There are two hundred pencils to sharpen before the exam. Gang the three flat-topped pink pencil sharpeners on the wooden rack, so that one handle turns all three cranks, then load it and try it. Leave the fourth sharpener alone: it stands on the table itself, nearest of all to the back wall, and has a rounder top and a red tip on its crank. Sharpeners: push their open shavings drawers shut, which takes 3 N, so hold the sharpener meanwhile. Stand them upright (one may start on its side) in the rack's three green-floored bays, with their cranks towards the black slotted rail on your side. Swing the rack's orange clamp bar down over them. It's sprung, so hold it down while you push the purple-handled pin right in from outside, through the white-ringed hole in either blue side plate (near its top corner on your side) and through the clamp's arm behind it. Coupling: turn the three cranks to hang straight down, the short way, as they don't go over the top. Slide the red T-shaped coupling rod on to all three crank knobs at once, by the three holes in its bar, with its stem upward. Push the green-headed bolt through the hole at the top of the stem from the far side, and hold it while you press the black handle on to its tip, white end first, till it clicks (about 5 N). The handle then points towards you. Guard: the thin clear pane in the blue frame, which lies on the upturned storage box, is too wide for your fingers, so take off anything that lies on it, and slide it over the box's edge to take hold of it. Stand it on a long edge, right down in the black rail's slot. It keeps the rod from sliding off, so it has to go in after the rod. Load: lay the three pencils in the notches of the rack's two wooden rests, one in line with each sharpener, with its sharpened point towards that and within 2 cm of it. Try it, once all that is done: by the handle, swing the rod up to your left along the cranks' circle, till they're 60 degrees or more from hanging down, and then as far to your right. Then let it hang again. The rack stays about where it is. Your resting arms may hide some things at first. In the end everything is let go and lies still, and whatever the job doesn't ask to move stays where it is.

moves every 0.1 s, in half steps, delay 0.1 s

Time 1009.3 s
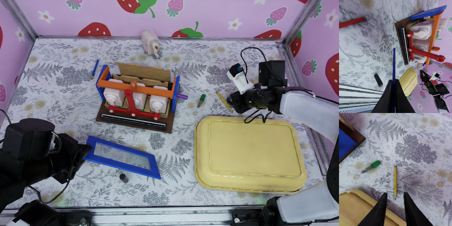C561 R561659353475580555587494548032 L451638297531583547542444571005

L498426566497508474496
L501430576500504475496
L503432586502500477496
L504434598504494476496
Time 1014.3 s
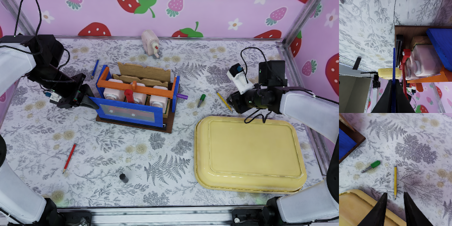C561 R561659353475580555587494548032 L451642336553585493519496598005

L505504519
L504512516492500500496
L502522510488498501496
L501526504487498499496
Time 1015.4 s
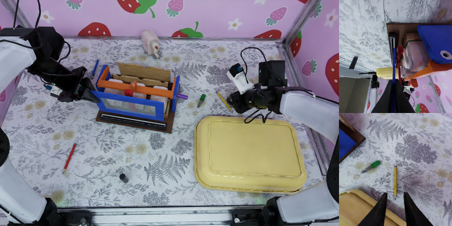C561 R561659353475580555587494548032 L452639340552585495519493598005

L500532498492500500496
L500530498492500500496
L500528498492500500496
L500520498494500500496
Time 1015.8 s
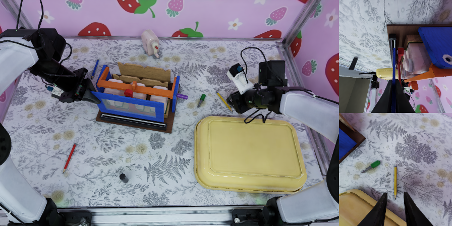C561 R561659353475580555587494548032 L452641340552585494519495598005

L500510498
hold
hold
hold
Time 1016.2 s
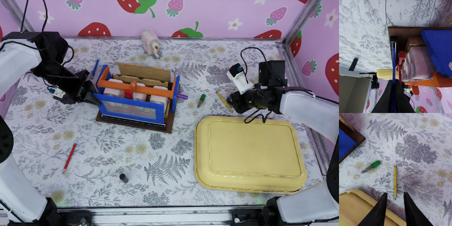C561 R561659353475580555587494548032 L452644340552585492519498598005

hold
L500502498
L500504498500498498496
L500508498
L500508500
L500504502
L501502504
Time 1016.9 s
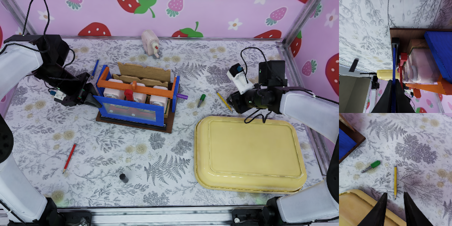C561 R561659353475580555587494548032 L452646339552585491519499598005

L499498504
L499496504
L500496502
L500496502
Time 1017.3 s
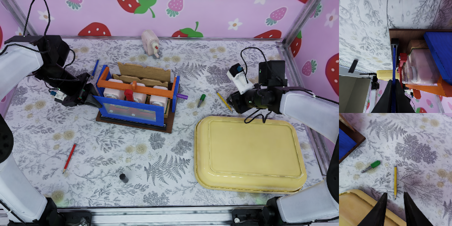C561 R561659353475580555587494548032 L452646339552585491519498598005

L500496502
L502496501
L502496501
L502496501
L502496501
L502496501
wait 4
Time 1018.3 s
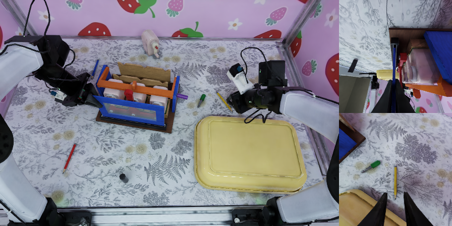C561 R561659353475580555587494548032 L452646339553584491519498598005

L499500502498498500496
hold
L499504504
L497508505
L497512505
L499518504
L499524504
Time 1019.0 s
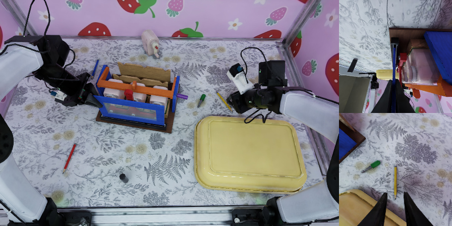C561 R561659353475580555587494548032 L452646339553584492518498598005

L499532502
L498538499
L499540496
L499542496
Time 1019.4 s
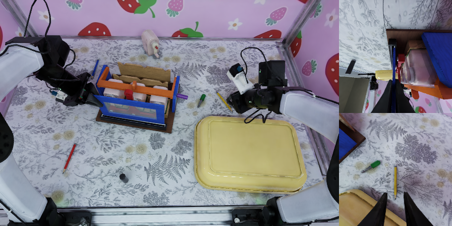C561 R561659353475580555587494548032 L452647340554584493518497598005

L497546495
L497550495
L496548493495502503496
L496546493495502503496
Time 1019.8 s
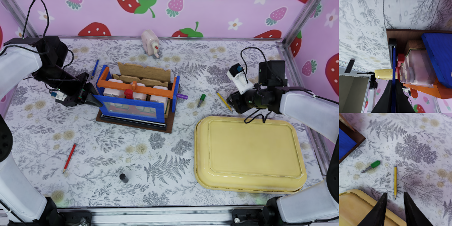C561 R561659353475580555587494548032 L451647340555583494516496599005

L496544493493502504496
L498542492493504506496
L496542493493504506496
L497542495495504505496
L497542497495504505496
L497544497495504505496
L497544497495504505496
L497542495493502506496
L496542493493502506496
L496542493493502506496
L496542493493502506496
L498542492493504506496
L497542495493504506496
L496542493493502506496
L497542495493502506496
L500500500500500500496
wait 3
L502496501
L504490499500504502496
L503480497
L505472497499506504496
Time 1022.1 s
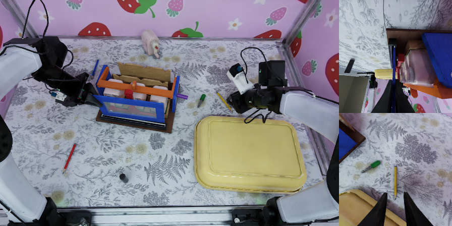C561 R561659353475580555587494548032 L451646340556583494516496599005

L503468495497506505496
L500470494497506505496
L498482492497504505496
L496492491497502505496
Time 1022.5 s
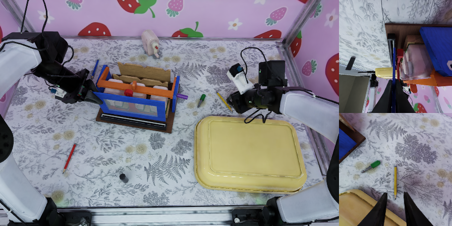C561 R561659353475580555587494548032 L452643341555583493518496598005

L496498491
L496502493
L498504492
L498506492
L498506492
L496506491
L496504491
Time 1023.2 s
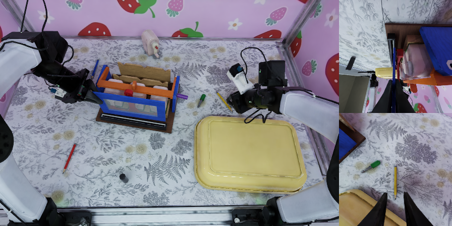C561 R561659353475580555587494548032 L453643341555583493518496598005

L496504491
L496504493
L496504491
L498502492
L498502492
L500500494
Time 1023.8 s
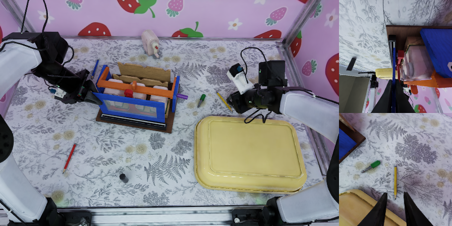C561 R561659353475580555587494548032 L452644340554584493518497598005

L500498494
L501498496
hold
hold
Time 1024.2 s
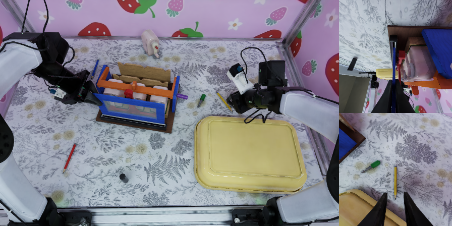C561 R561659353475580555587494548032 L452644340553584492518498598005

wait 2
L498500500
L494504501
L494506500
L494510500
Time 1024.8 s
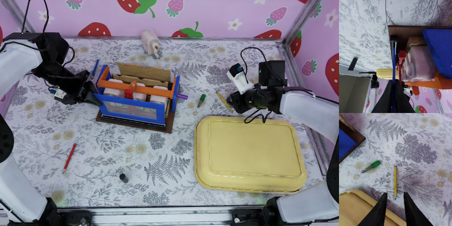C561 R561659353475580555587494548032 L452644339553584491519498598005

L494510501
L493508504
L494504508
L496502507
